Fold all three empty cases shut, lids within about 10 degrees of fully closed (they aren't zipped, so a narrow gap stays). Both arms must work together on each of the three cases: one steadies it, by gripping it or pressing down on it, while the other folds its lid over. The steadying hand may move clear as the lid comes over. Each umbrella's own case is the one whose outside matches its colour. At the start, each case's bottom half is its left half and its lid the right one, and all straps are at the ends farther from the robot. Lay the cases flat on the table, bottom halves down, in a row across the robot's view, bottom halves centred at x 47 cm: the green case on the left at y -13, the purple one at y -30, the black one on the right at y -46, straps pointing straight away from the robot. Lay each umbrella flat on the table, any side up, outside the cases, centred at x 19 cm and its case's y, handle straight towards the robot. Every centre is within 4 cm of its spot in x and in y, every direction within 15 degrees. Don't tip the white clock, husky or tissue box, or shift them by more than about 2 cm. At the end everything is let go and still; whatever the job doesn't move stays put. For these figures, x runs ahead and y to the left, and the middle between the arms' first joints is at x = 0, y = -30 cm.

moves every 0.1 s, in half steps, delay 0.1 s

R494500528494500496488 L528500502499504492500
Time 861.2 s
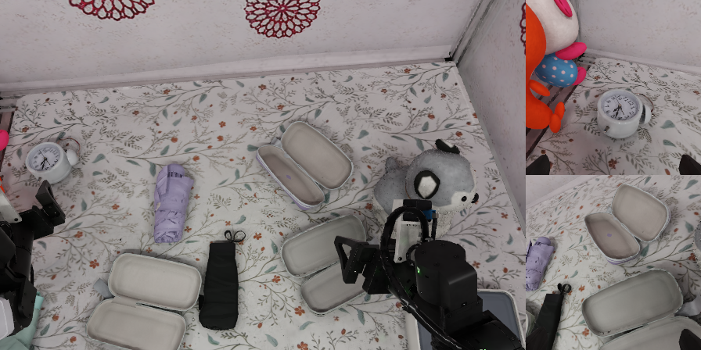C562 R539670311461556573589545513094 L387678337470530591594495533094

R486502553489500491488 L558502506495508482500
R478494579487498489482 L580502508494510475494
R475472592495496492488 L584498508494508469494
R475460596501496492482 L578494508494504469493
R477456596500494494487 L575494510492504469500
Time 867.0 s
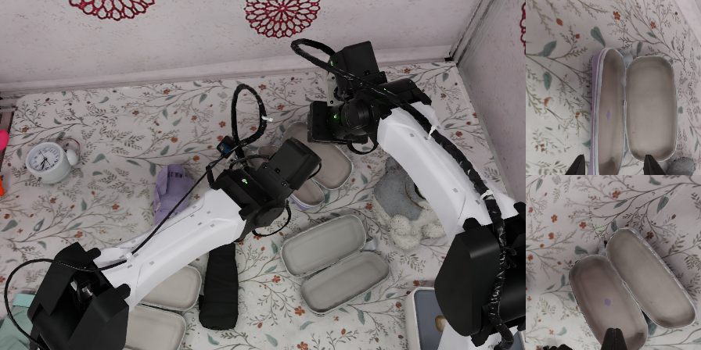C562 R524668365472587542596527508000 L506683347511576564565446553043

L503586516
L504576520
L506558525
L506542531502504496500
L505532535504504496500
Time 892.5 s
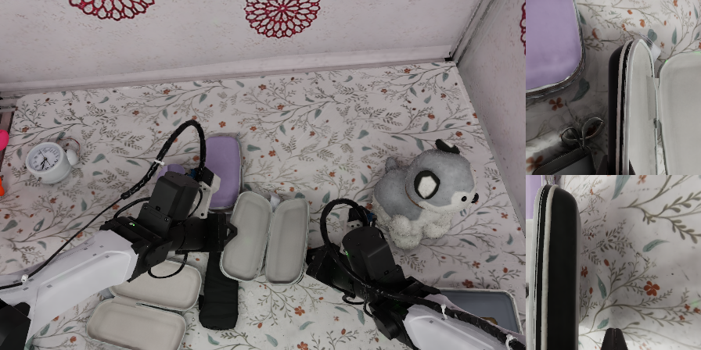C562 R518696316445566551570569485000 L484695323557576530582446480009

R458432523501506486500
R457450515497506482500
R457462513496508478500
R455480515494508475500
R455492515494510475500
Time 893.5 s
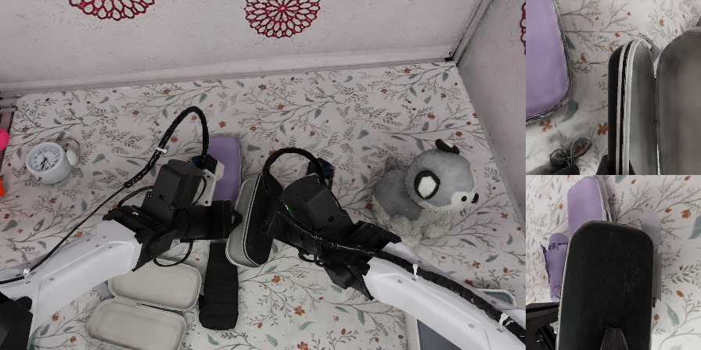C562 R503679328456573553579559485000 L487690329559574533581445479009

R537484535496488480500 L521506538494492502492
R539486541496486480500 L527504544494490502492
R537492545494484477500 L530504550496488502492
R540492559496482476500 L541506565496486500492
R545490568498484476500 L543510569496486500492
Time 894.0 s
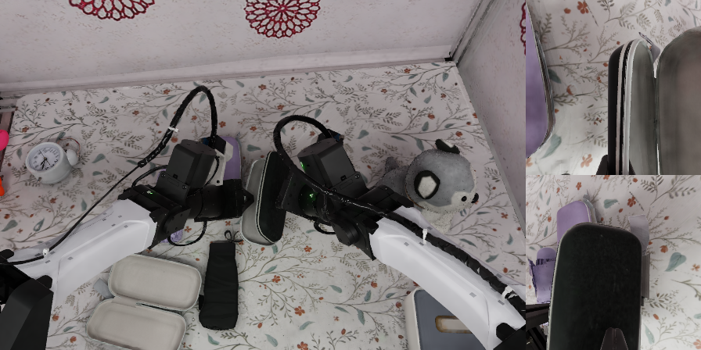C562 R511676339462578550586550488000 L493688338560572536580442484009

R545492562496482474500 L541514569496486500492
R543496562496480474500 L539516567496486500492
R543502562496480476500 L539522567496484500492
R544508560496480476500 L541530565494484500492
R540524553496480480500 L537546561494484500492
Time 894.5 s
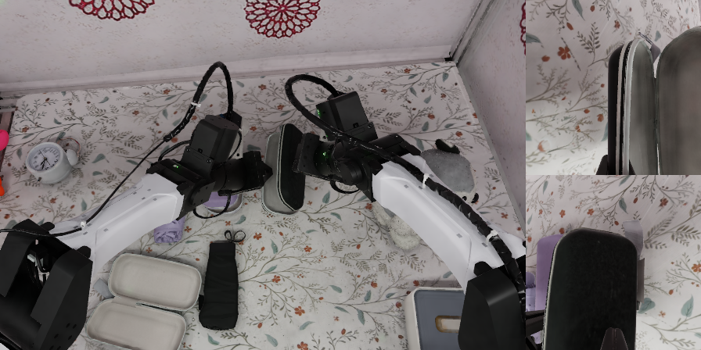C562 R519675355469582548592539493000 L502687353560569541578438489009

R536534551495478484500 L534558557494484500492
R527546538497480488500 L525570544496484500492
R520548532497482492500 L523572540498486500492
R508542521500486496500 L516562529500490500492
R501534516504490498500 L514550525504492498492
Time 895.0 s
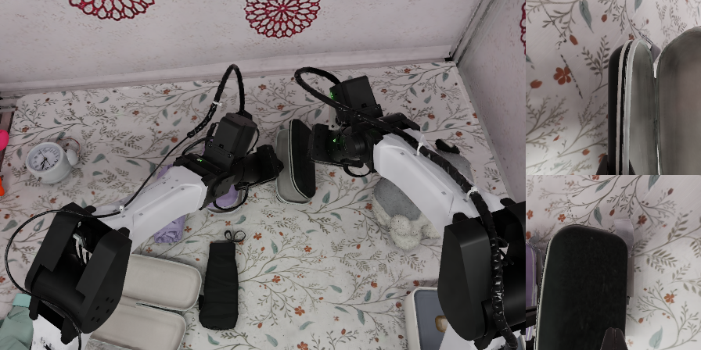C562 R526684363472586542595531500000 L507698360558570542577437497009

R499518512504492500500 L510528521506494498506
R500512506 L509514519506496498500
R500508504 L507514513
R502508502 L505518508
R504506500 L503520508
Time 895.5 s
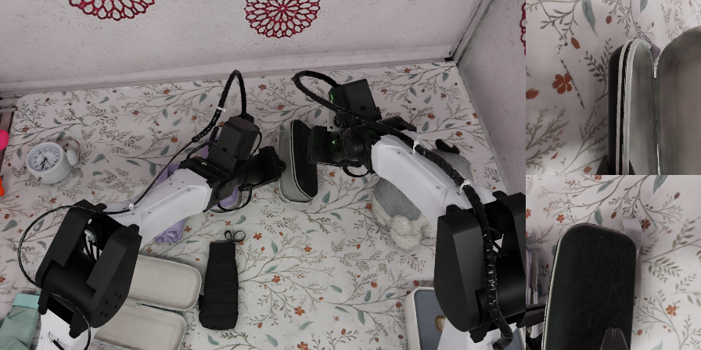C562 R525686365470585543595531504000 L508700362559568543576435497009

R504506500 L503522508502496504515
R504506500 L504518506502498504515
L502510504502498502510
L502502504
hold
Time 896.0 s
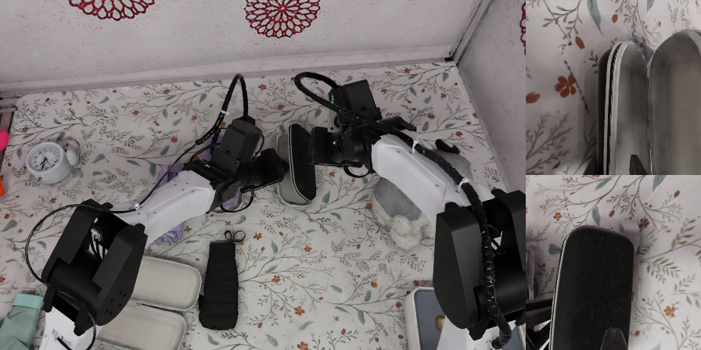C562 R526688365470585542595531504000 L509703363558568544577436498023

hold
L483484485
L466468471
R478508498500496500500 L457446463
R454520496500490500500 L457410465
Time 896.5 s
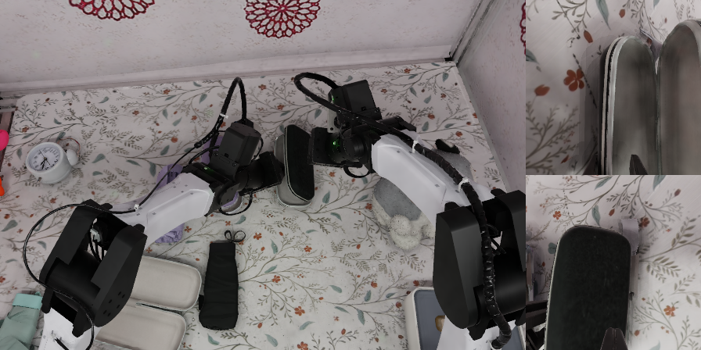C562 R526688365470586542595531505000 L507705360557570544578437499024

R450534496502490500500 L468384477504500496505
R454538498502492500500 L469390482504500498505
R468532502 L469418480
R482534503 L471458480
R486538499 L475482482494502504500
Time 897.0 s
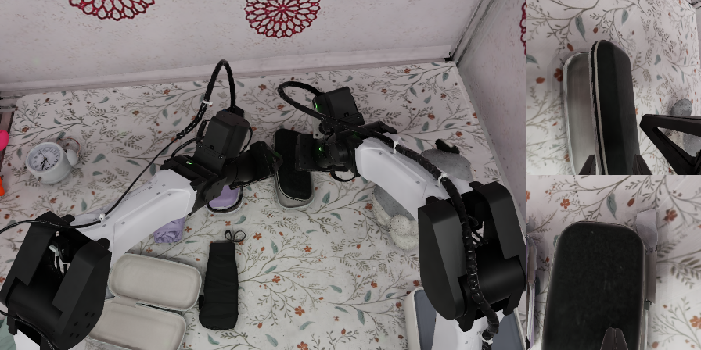C562 R520693365468586540595531509000 L504688358558567547576435497028

R488538495 L477488486496502504500
R488534495 L481486488
R492532495 L483484489
R494532496 L483484489
R496532494 L485484489
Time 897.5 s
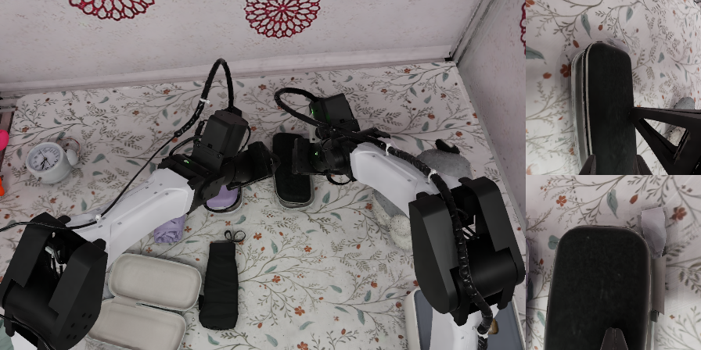C562 R518697365468585541595531510000 L503688357557568546577437498028

R497534492 L491486491
R497530492 L496494494
R497526490 L500502494
R497526488 L500508496
R497526486 L502504498
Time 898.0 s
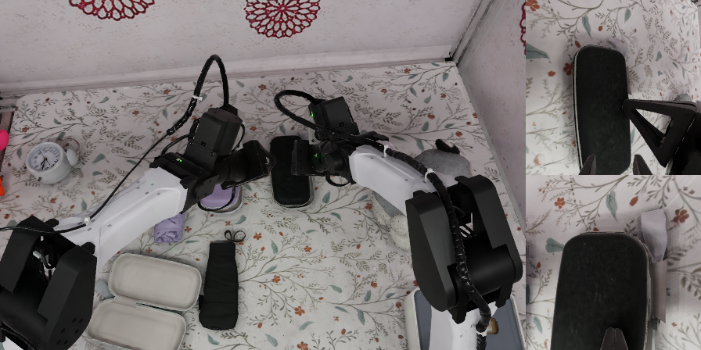C562 R518698366467584542594532510000 L501686356557568545577437498028

R497526486
R499526486
R499526484
R501526482494500498500
R504526480492500495500
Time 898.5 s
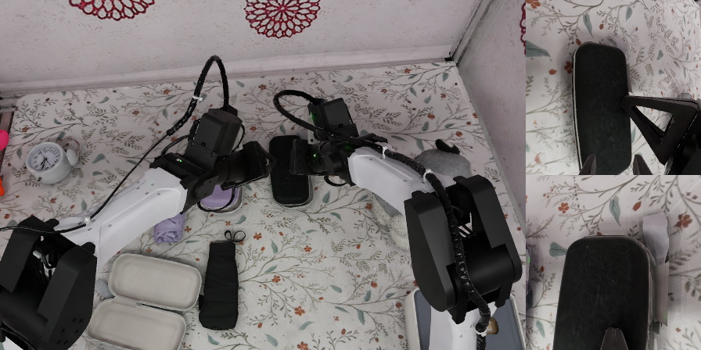C562 R517698367466583544594533511000 L501686356557569545577437498028

R504526478490500495500
R506526478488500495500
R506526478488500495500
R503500482494500498500 L476500494495502510507
R501474486500500498500 L449502486490504519507
R501456488504500500500 L425498480486506527511
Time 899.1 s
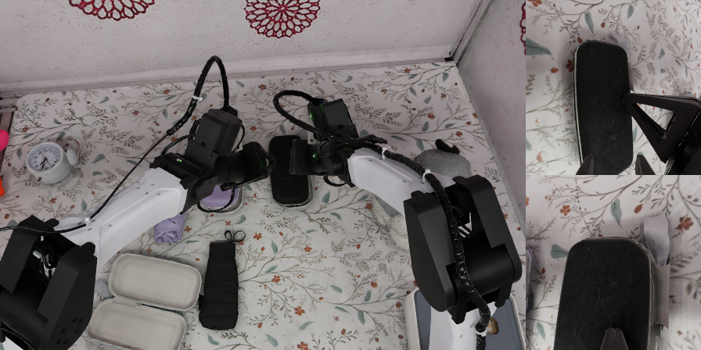C562 R517698367466582545594533511000 L500687355556571543579438498033

R501436490510500503500 L413486481486506529508
R497414488514494499514 L411478481486508529512
R493392489520488498506 L414482475486510529508
R485392483523474490505 L412490469482512529511
R482404475521464482500 L410498467480512531508
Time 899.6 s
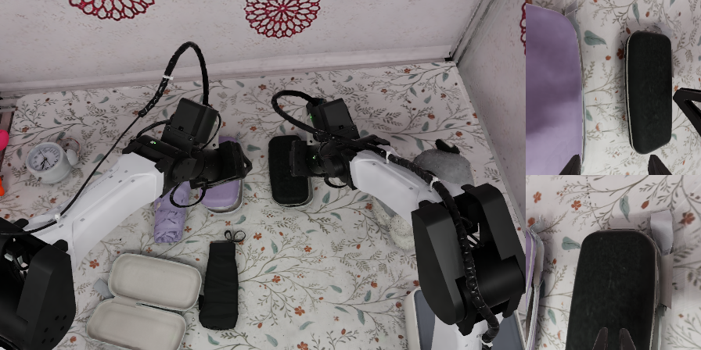C562 R516693364465582545594531514006 L485686352545582534588452500051

R481422466518456475506 L408498467478512530512
R481428464516454473500 L408496465476512528508
R483426467516452473506 L409500463474512528511
R482422469518450475500 L407506461472512526508
R482424469520450475506 L407514459470512526511
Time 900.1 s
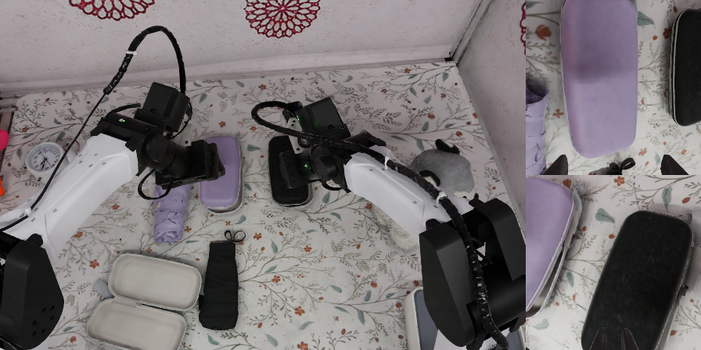C562 R511688355466586538590518540012 L469684348535591521593464500070

R483430467520450475500 L407524457466512525508
R483436465518448477506 L407532457462512523511
R483438465518448477500 L407540455460512521508
R483438467518448479506 L433540459467510517500
R483440465517448481500 L459532465475506512500
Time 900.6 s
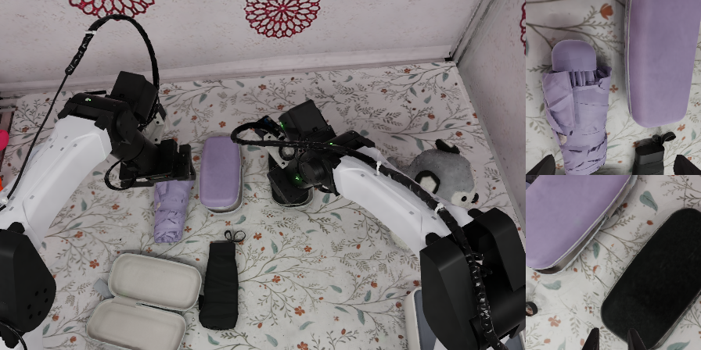C562 R507686347469590530574503567021 L453684345526596507597474499086

R481442464517446481506 L482522475483506509500
R483446465517446483500 L489518483487504507500
R481448464517446483506 L493518487490502505500
R481450464517446485500 L493518489490500505500
R481448464517446485506 L495518490492500505500
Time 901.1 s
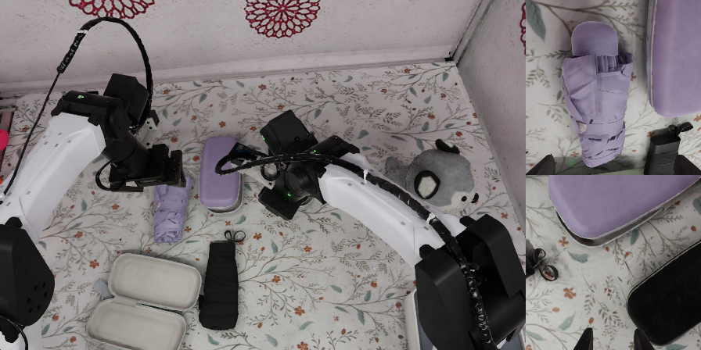C562 R502687338472593523549493587030 L450685343523597501597477498086

R481448466515446487500 L497512492494500504500
R481448466515446487506 L498504496
R481450466515446489500
R481456464513446489505
R483460465513444489500
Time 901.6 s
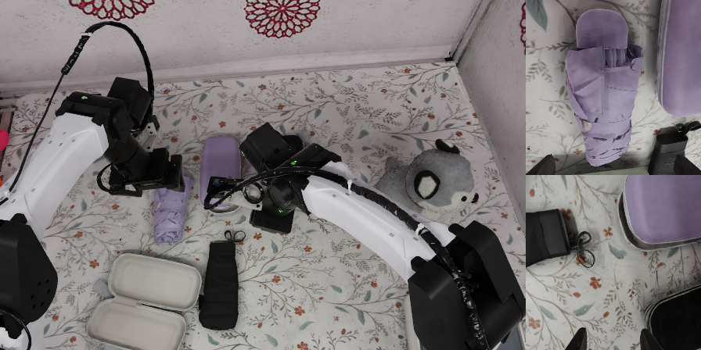C562 R498687329476596517516487598039 L449687341521598498598479499086

R483460467513444489506
R483462467511444489500
R483464465511444489506
R483468465509444489500
R485474463507446488505
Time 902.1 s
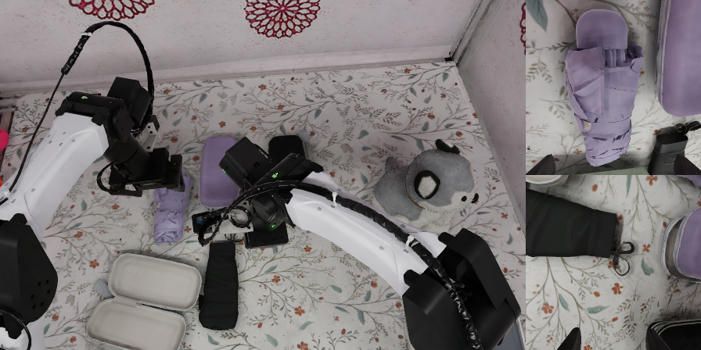C562 R493686321479597512481484597047 L449687341521598498598479499086

R485476465507446488500
R485480465505446486506
R485484463503444486500
R485488463503444486506
R489488461503444486500
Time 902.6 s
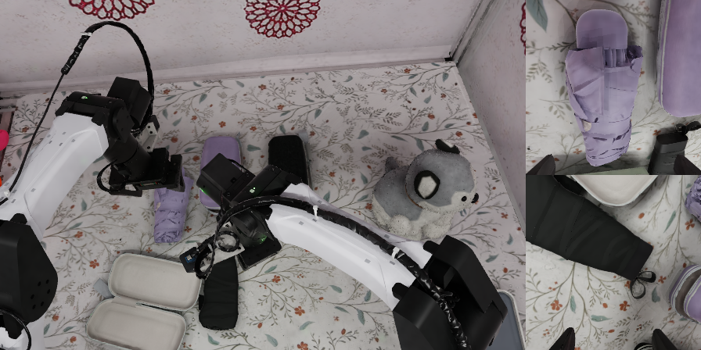C562 R489686313482598508449484585055 L449687341521598498598479499086

R489488461503444486505
R489486463501444486500
R489486463501444488505
R489486463501444488500
R491488461499444486506
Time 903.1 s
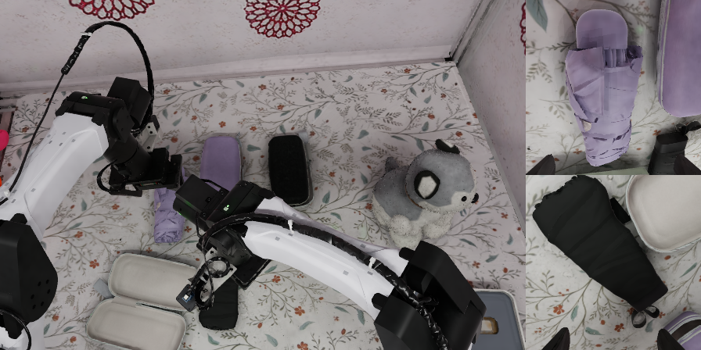C562 R485688305488599504423488562063 L449687341521598498598479499086

R491488461499444486500
R491490461499444486506
R495490460499444486500
R500486474499460490500
R502484478499462490500
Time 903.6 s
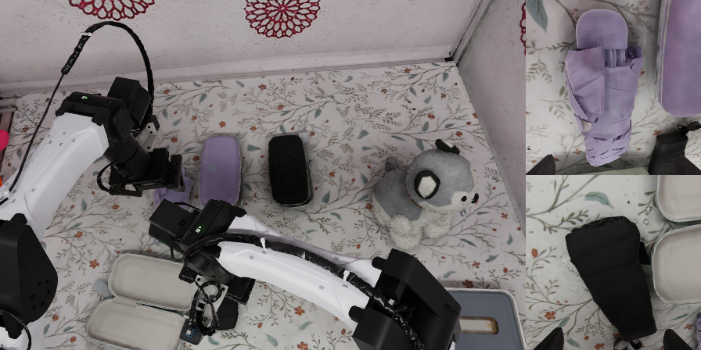C562 R480690297494600501406494533071 L449687341521598498598479499086

R504484480499466492500
R502484478499466492500
R505484482497474492500
R503482484497476492507
R505482486499478492507
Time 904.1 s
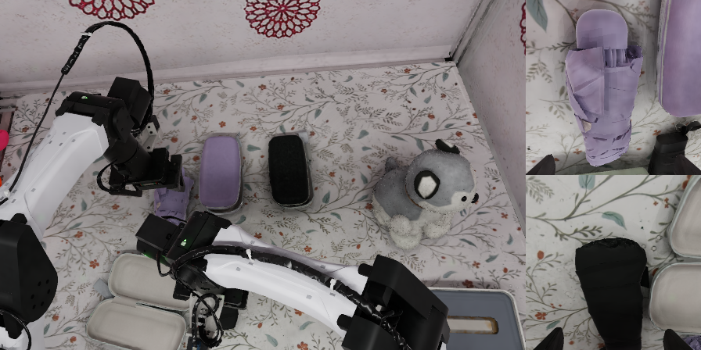C562 R479690293498600500401498515072 L449687341521598498598479499086

R505484484499476492500
R506484480497474492500
R505484482497476492500
R509484489498484494500
R511482493498490494500
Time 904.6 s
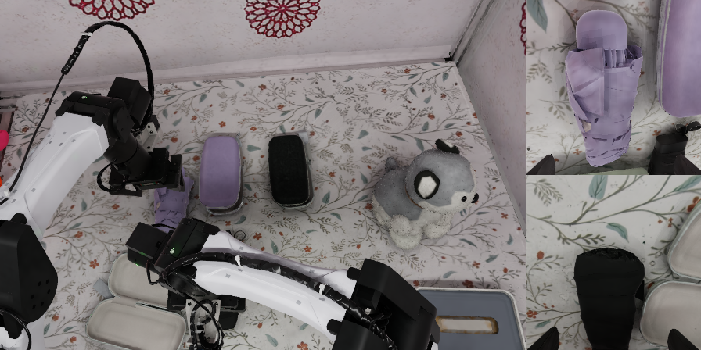C562 R477691291500600499400500502077 L449687342521598498598479499086

R512482495498494494500
R514480497498496496500
R512480499498496496500
R512480499
R510482499
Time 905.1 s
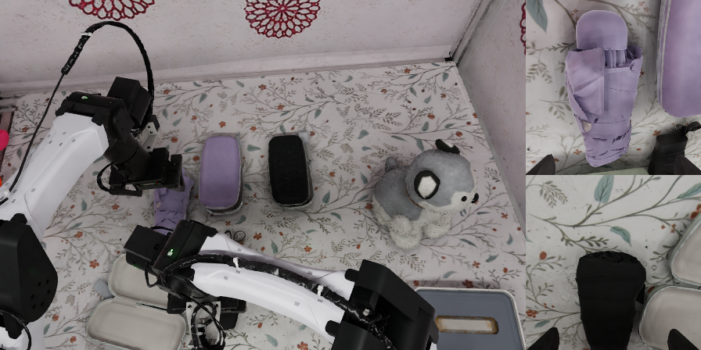C562 R477691290501600499400501499077 L449687342521598498598479499086

R508488499
R508492499
R504492500
R500494502
R498494502
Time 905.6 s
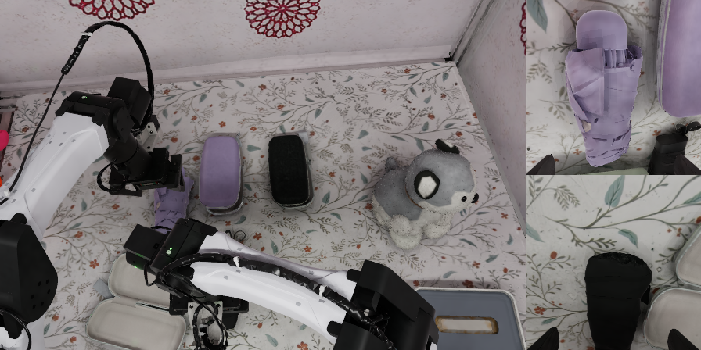C562 R479690290504600498400504498077 L449687342521598498598479499086

R496494502
R496494502
R496494502
R496494502
R496494502
R496494500
R498496500
R498496500
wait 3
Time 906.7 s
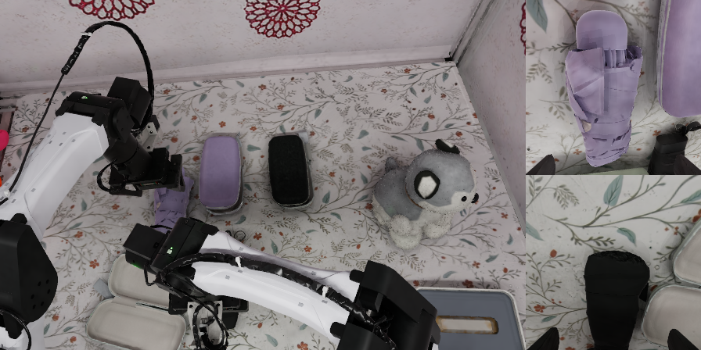C562 R479689290503600498400503497077 L449687342521598498598479499086

hold
R498528496 L498524500
R499552492502498502500 L496550498
R501574488502496502508 L494570496498498500500
R499576488502496502508 L494572494
R490554493502496506500 L498552500
R488546497502498506500 L502544502
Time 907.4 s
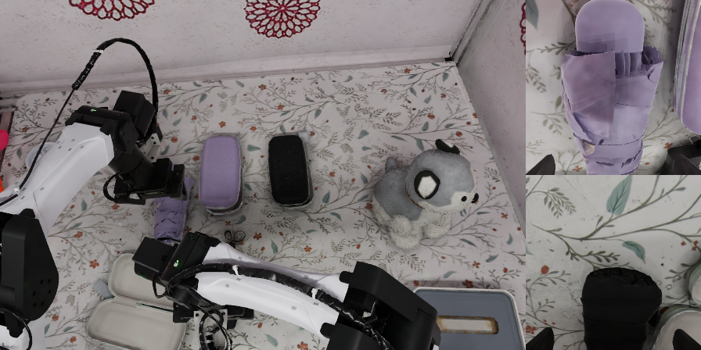C562 R479697288502600499400502496085 L449696341521598497598479499086

R492544497 L504538500
R498546496 L502540498
R502542494 L500534494
R505542492 L501530492
R509544491496500494500 L503526492
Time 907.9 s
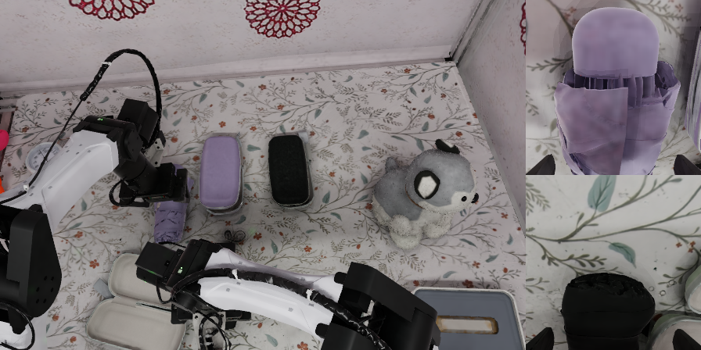C562 R477701289498600501400498496085 L449701342522598499598478499086

R509548491496500494500 L503528492
R511552491497500492500 L501530490
R513554491497500492500 L501532488494498502500
R513550491497500492500 L501526488494498502500
R515546491495500490494 L503520488496498502493
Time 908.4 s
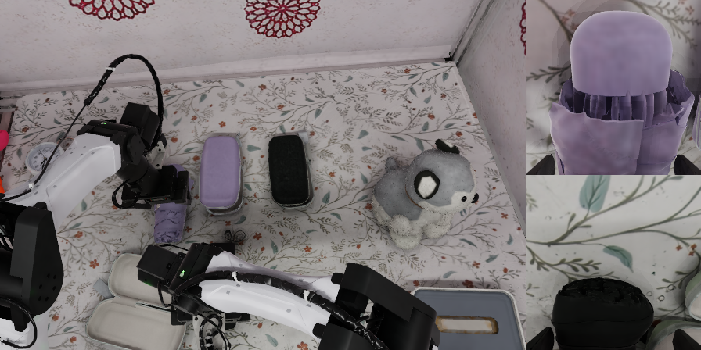C562 R477703289496600502400496495085 L449704343522598499598478499086

R513542491495500490494 L501514488496498502493
R515540491495500490500 L501512486
R513538491495500490500 L499510486
R513538491495500490500 L499510486
R513534491497500492500 L499508488
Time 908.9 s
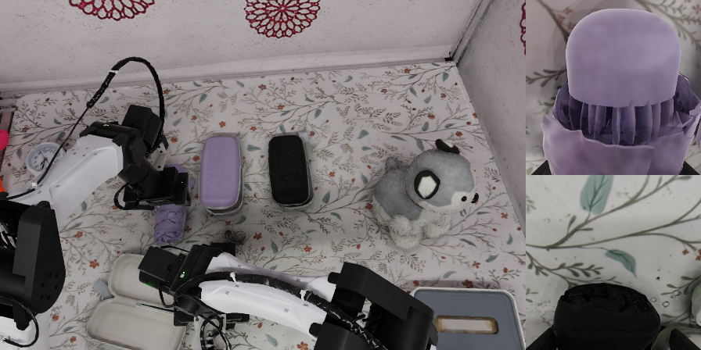C562 R477705289496600501400497495079 L449706343522598499598478499080

R509522493496500496460 L501504492498498500460
R504506496498500498460 L500500496500500500460
R500498500500500500470 L494500500500500502471
R500498500500500500470 L494498500500500502472
R500498500500500500470 L494498498500500502473
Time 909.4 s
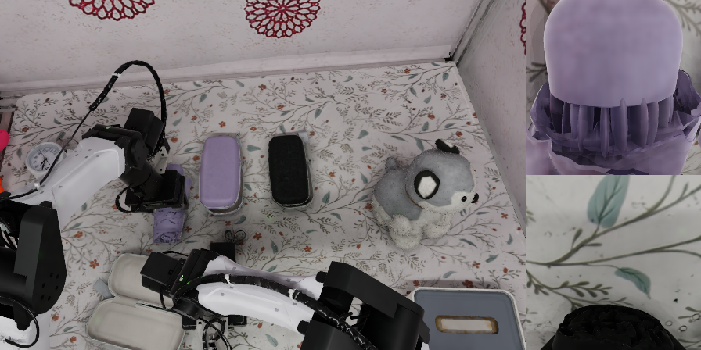C562 R478709288500600500400500495063 L450707341522597498597478500061

L496498498
L496498498
L496498498
L498498498
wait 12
R506474502500510500490
R512450505500518500490
R521438510500534500490
R525430514500544502490
R528432522502554506490
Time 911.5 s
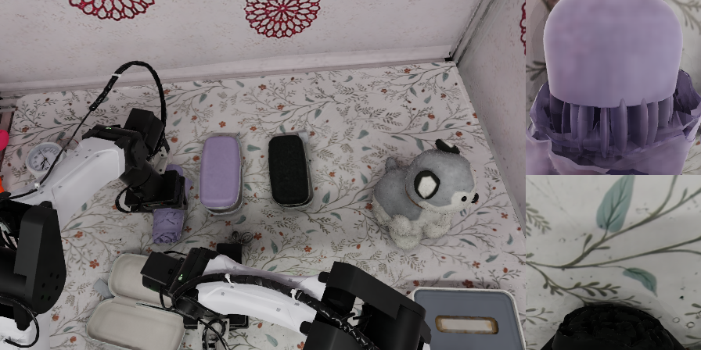C562 R481707287504600498400504503063 L450707341522598498598478500060

R530438528503558508490
R534452527503558508490
R540466523504558506490
R544476521502558504490
R542478523502560504490
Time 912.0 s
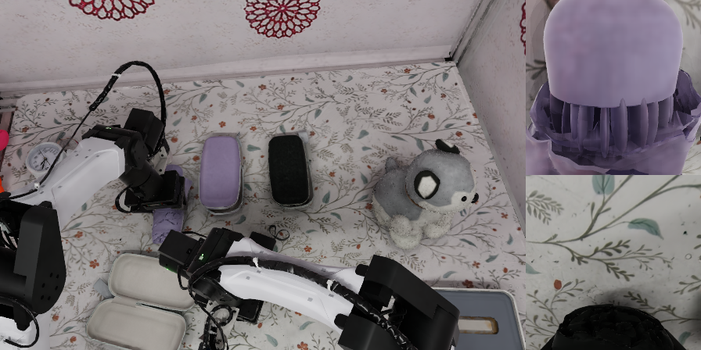C562 R486700291502600499405502532063 L450707341522598497598478500060

R538478525504560506490 L500470500
R536478527503560508490 L500442500
R534478527505558508490 L502414500
R532478529505558508490 L507394509506502496490
R532480529507558509490 L517392507512516495490
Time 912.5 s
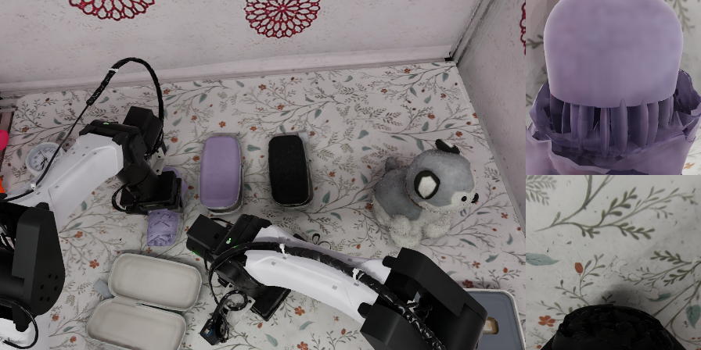C562 R496700295504600497425505566063 L448703338518598493598482501060

R532482529507558511490 L524400500514532497490
R532482529507560511490 L531426488514546497490
R530482530507560509490 L536448481514554499490
R528482532507560509490 L538462479514558497490
R530482530505558508490 L536468481514560497490
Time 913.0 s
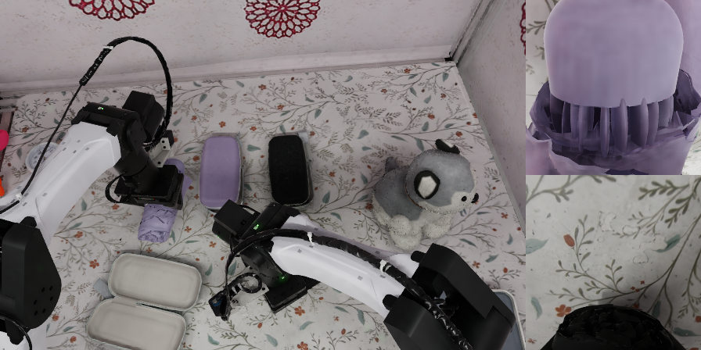C562 R504699299503600497453504588063 L451690335515599492597484481060

R532484529505558508490 L534474479514560497490
R534484527505558508490 L534478479514560497490
R532484527507558509490 L534480479512560497490
R530484526507558509490 L536480481514560495490
R530484528507558509490 L536482481514560495490
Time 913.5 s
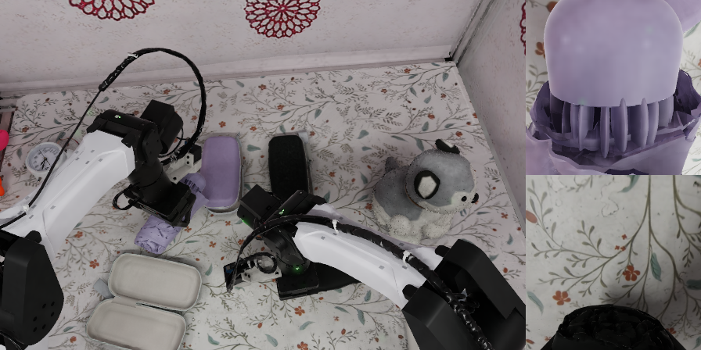C562 R512699303502600497486504599063 L456689328510599490584487448060

R528484528507558509490 L536482481512560495490
R528486526507558509490 L537480485513560493490
R524488524507558509490 L537482485513560493490
R520490522507558509490 L536482481510560495490
R516490521507558509490 L536482479510560495490
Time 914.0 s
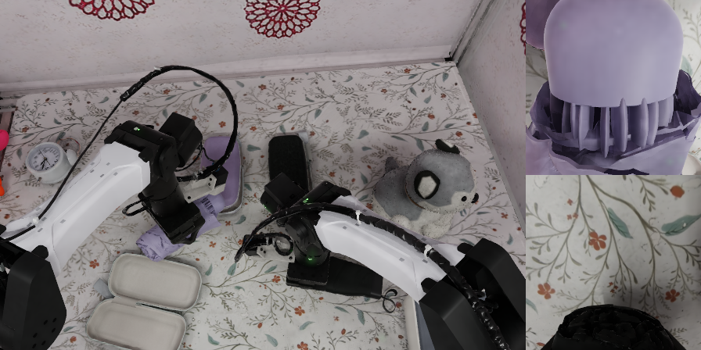C562 R519699307501600497521503598063 L460688322504599489560489421060

R514492521507558509490 L536482479511560493490
R512492521508560507490 L534484479509560493490
R509494519508560507490 L536484479509560493490
R507494517507560509490 L538484481509560493490
R507496517507560509490 L536486477506560494490
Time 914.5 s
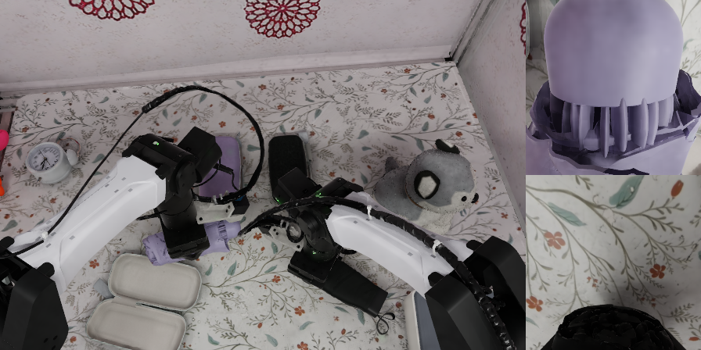C562 R522700309501600497550502587063 L464688317500599489532490406060

R507498517507560509490 L536486477506560494490
R503496518507560509490 L534486477504560494490
R501498516507560509490 L534486477504560494490
R501498516507562509490 L534484477502558494490
R501500514508562507490 L534484475502558494490
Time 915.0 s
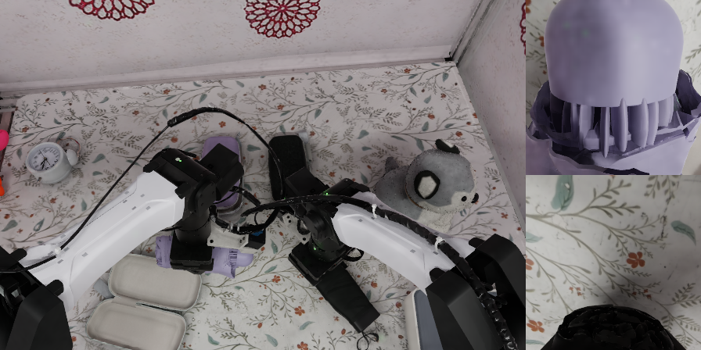C562 R525702310500600497578502562063 L470688310494599491493491401060

R501500516506562506490 L534486473502558494490
R501502518508562507490 L532486472502560494490
R501508518506562506490 L532486472500560494490
R503514514506562506490 L532488474500560494490
R501524514506550506490 L532492474498558494490
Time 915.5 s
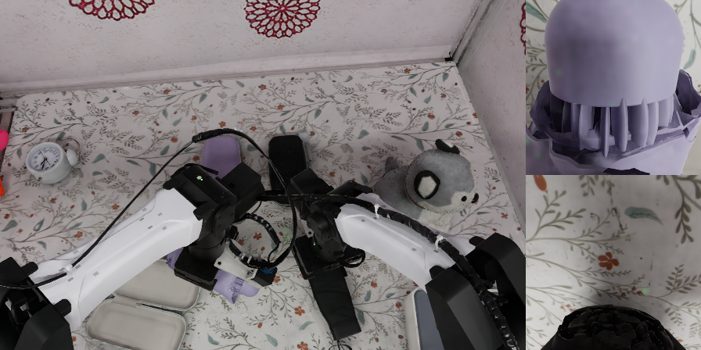C562 R526703311499600498595501531063 L475687304490599493459490410060

R499534514506538506490 L530494474498558496490
R497528514506524506490 L528500476498558496490
R495518514506514506490 L526504478498560496490
R495506516506508506490 L526512480496560498490
R495502516506506506490 L527516486498560496490
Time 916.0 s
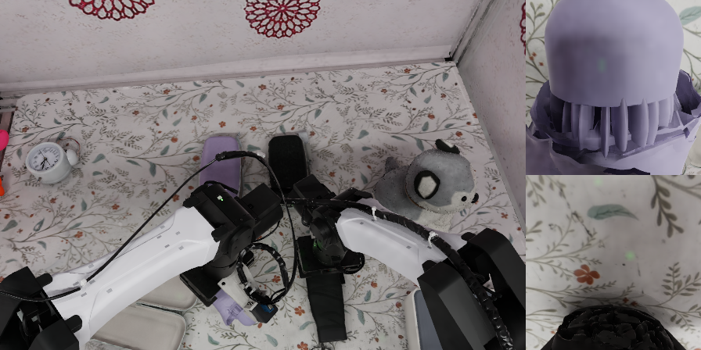C562 R527708311499600498599501514063 L479689299485599495430486430060

R495502514506504504490 L529524490498560494490
R497502514504504504490 L527536492496560496490
R497502512504504504490 L528540496496560496490
R497502508 L530546498496560498490
R498502506 L528552498494554498490
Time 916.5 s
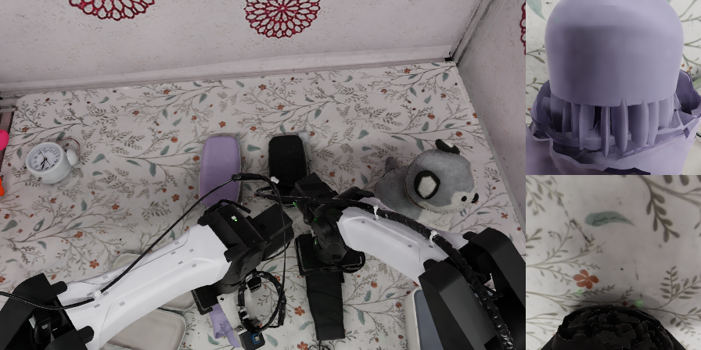C562 R527708312497600499599503512063 L481693295482598499410483459060

R498502504 L524554498494546500490
R498500504 L522550500494538500490
L520538502496530498490
L520534504496520496490
L518534501496514496490
